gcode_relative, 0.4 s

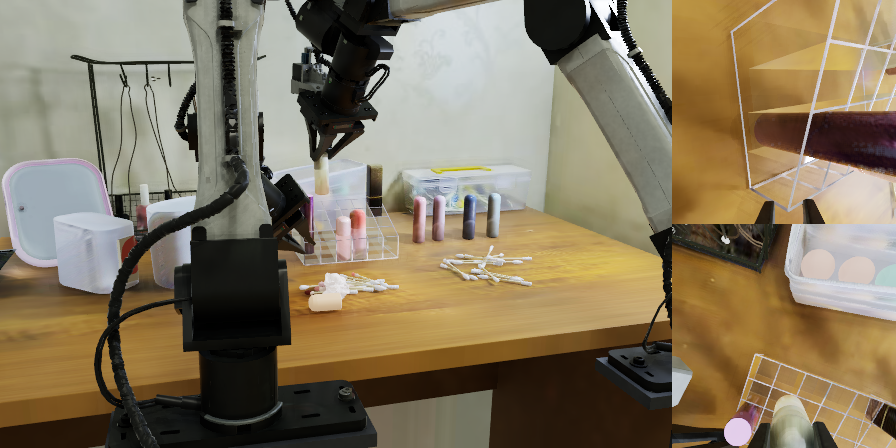R 465 64 157, 51 18 -84, 37 -93 3, 21. L 397 106 38, 40 -61 -68, -7 -76 65, 14. Camera -484 261 292, 94 -22 -25, -22 -97 0

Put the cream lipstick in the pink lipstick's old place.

T1 G91 G1 X-15.7 Y-7.9 Z0.3 A-1.2 B1.5 C16.2 S14.8
T2 G91 G1 X0.0 Y0.0 Z0.0 A0.0 B0.0 C0.0 S13.7
